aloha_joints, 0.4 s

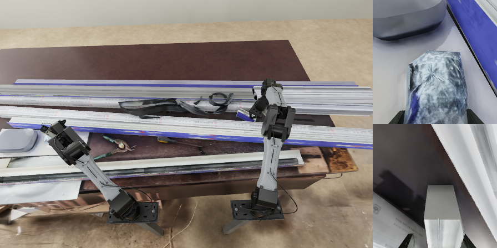R joints -15 153 133 -65 -9 115, 519 -364 60, 13 14 -98, -78 62 -2, 45. L joints 46 154 103 14 -21 -15, 400 765 24, 26 78 -57, 95 -31 0, 60. Camera -155 20 974, 56 1 -83, -2 -100 -2
[0.804, 2.694, 1.792, 0.248, -0.361, -0.266, 0.65, -0.253, 2.674, 2.329, -1.138, -0.164, 2.000, 0.49]

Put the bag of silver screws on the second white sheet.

[0.805, 2.688, 1.761, 0.267, -0.351, -0.260, 0.53, -0.248, 2.689, 2.308, -1.116, -0.160, 1.988, 0.48]
